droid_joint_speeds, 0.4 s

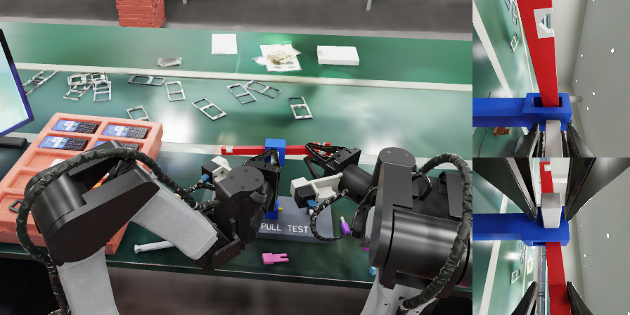R joints -10 90 29 60 -56 -90, 379 -127 209, 70 71 0, 0 0 100, 30. L joints -48 94 34 60 -34 -90, 355 -51 209, 97 -24 0, 0 0 100, 29. Camera -262 -45 730, 76 8 -64, 10 -99 0

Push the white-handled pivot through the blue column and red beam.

[-0.10, -0.07, -0.07, 0.00, -0.08, 0.00, 0.67, -0.08, -0.08, -0.10, 0.02, -0.08, 0.00, 0.68]
